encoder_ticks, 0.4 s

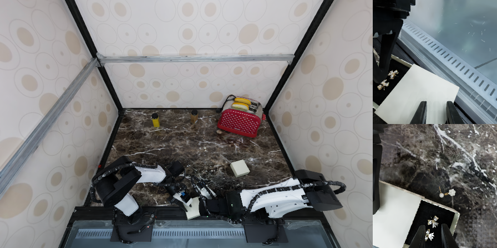R joints 92 77 37 -30 24 48, 60 -40 58, 39 32 -86, 62 -78 -1, 22. L joints -48 90 30 -25 58 83, 34 52 51, -60 -61 -52, -72 69 3, 25. Camera -136 54 870, 64 0 -76, 0 -100 0
3090,2920,2464,1708,2323,2599,22,1505,3075,2393,1763,2708,2994,25

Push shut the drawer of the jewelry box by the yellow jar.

2974,2671,2330,1786,2160,2243,20,1501,3081,2388,1787,2684,2988,24
